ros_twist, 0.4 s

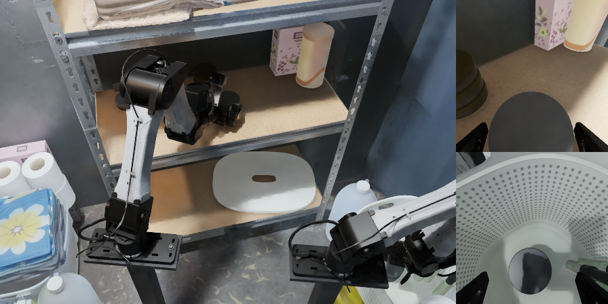R 177 -478 -210, 63 -10 -77, -18 -98 -1, 94. L 491 66 43, 86 -40 -32, -42 -91 1, 94. Camera -417 -24 823, 67 6 -74, 9 -100 0

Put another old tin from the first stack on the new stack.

right_twist: {linear: {x: 0.000, y: 0.000, z: 0.000}, angular: {x: 0.00, y: 0.00, z: 0.00}}
right_gripper: {position: 0.094}
left_twist: {linear: {x: -0.031, y: 0.053, z: 0.093}, angular: {x: -0.03, y: -0.05, z: 0.14}}
left_gripper: {position: 0.094}
